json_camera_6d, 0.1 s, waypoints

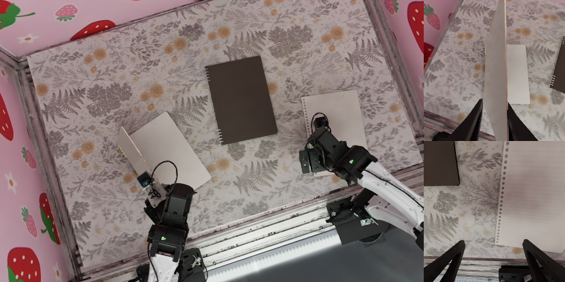R 312 44 1350, -14 -4 99, 97 -20 13, 95. L -146 140 1253, -32 -38 87, 82 -57 6, 35. Camera 1422, 0 -11 -99
{"right": {"position": [0.312, 0.044, 1.350], "rotation": [-0.189, -0.980, -0.068, 0.972, -0.196, 0.128], "gripper": 0.095}, "left": {"position": [-0.146, 0.140, 1.253], "rotation": [-0.472, -0.728, -0.497, 0.820, -0.570, 0.056], "gripper": 0.035}}

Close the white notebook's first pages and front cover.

{"right": {"position": [0.232, 0.044, 1.325], "rotation": [-0.195, -0.980, -0.047, 0.940, -0.200, 0.278], "gripper": 0.091}, "left": {"position": [-0.145, 0.140, 1.255], "rotation": [-0.524, -0.702, -0.482, 0.817, -0.574, -0.053], "gripper": 0.035}}
